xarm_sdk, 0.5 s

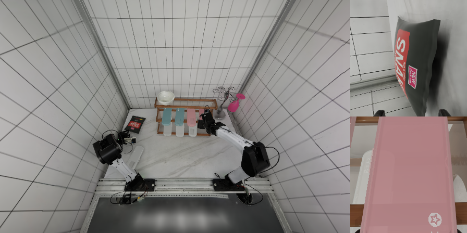R 412 -177 173, 71 -6 -70, -8 -100 0, 73. L 391 476 61, 91 -22 -35, -35 7 -94, 46. Camera -127 61 889, 65 0 -76, 0 -100 0
right.set_servo_cartesian([411.6, -177.3, 172.7, 180.0, -45.3, -4.4])
right.set_gripper_position(669)
left.set_servo_cartesian([391.0, 476.3, 60.7, -110.8, -0.5, -103.4])
left.set_gripper_position(425)

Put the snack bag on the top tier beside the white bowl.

right.set_servo_cartesian([401.9, -174.4, 175.4, 180.6, -45.5, -4.1])
right.set_gripper_position(798)
left.set_servo_cartesian([391.0, 476.2, 60.7, -110.8, -0.6, -103.4])
